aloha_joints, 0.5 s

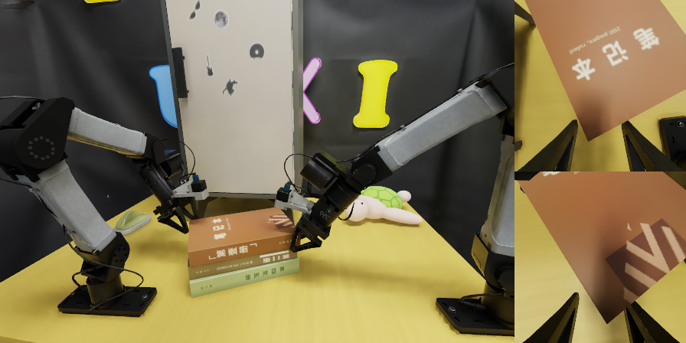R joints 70 89 52 -16 -3 -3, 125 -28 90, 15 58 -80, 96 -27 -1, 60. L joints -14 71 47 -60 31 81, 175 265 110, -4 -52 -85, -99 12 -3, 59. Camera -411 -2 414, 96 12 -26, 11 -99 -5
[-0.253, 1.231, 0.814, -1.050, 0.546, 1.416, 0.64, 1.220, 1.556, 0.905, -0.278, -0.054, -0.050, 0.65]

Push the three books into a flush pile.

[-0.251, 1.242, 0.812, -1.054, 0.524, 1.424, 0.65, 1.212, 1.542, 0.913, -0.280, -0.049, -0.060, 0.65]
